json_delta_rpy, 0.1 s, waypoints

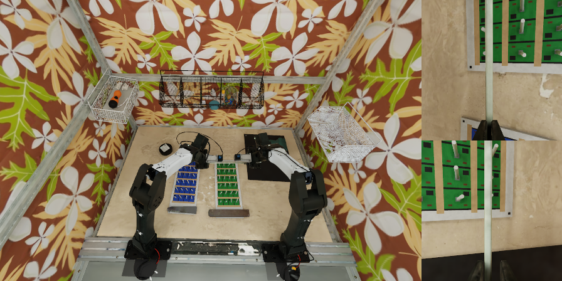R 422 -165 80, 28 36 -89, 95 3 31, 17. L 414 55 80, 31 -34 -89, -95 -2 -32, 5. Camera -87 33 909, 62 0 -78, 2 -100 1

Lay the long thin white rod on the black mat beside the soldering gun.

{"right": {"position": {"x": 0.0, "y": 0.0, "z": -2.0}, "rotation": {"roll": -0.1, "pitch": 0.1, "yaw": 0.2}, "grip": 0.00}, "left": {"position": {"x": 0.0, "y": 0.0, "z": 2.0}, "rotation": {"roll": 0.1, "pitch": 0.2, "yaw": 0.3}, "grip": 0.00}}
